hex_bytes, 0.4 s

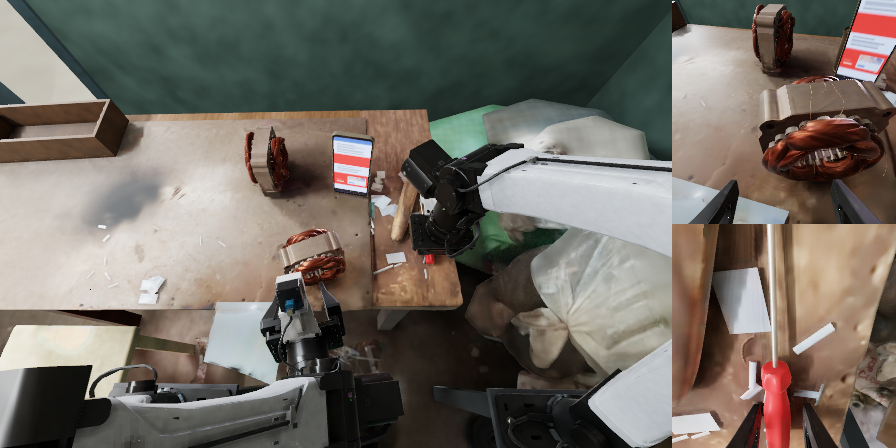R 164 555 217, 1 100 -1, 100 -1 -1, 32. L -76 489 115, -21 41 89, 98 1 22, 69. Camera 563, -3 90 44, 100 4 0

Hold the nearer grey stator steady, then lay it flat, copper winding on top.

9DD7A561681A81C9638A97F57E495A8C18047A6481
